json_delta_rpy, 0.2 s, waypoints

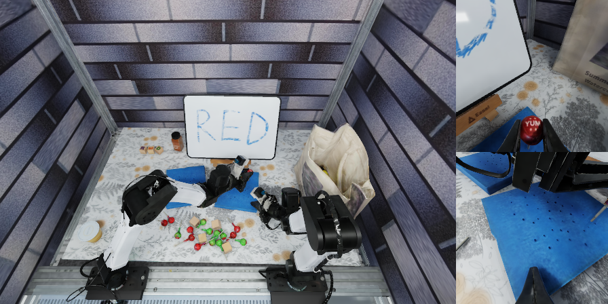R 272 -179 31, 52 69 -51, 81 -59 2, 0. L 390 -162 95, 62 -74 -27, -75 -65 7, 24. Camera -142 -76 873, 64 0 -77, 0 -100 0

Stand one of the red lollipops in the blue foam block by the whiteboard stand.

{"right": {"position": {"x": -5.9, "y": -4.6, "z": -11.7}, "rotation": {"roll": -1.9, "pitch": 3.5, "yaw": -2.2}, "grip": 0.01}, "left": {"position": {"x": 2.1, "y": -2.3, "z": -16.0}, "rotation": {"roll": 0.7, "pitch": 0.8, "yaw": 0.3}, "grip": 0.00}}
